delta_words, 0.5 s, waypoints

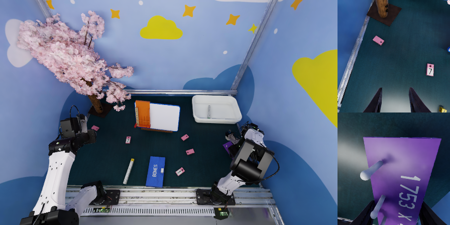R 413 840 358, 0 100 -2, 93 1 36, 59. L -415 683 399, -12 75 65, 98 0 19, 38. Camera 894, 1 78 63, 100 -1 0

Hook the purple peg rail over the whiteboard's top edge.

R right 3 up 7 away 4 tipaway 1 tipright 1 close 40 L right 0 open 1
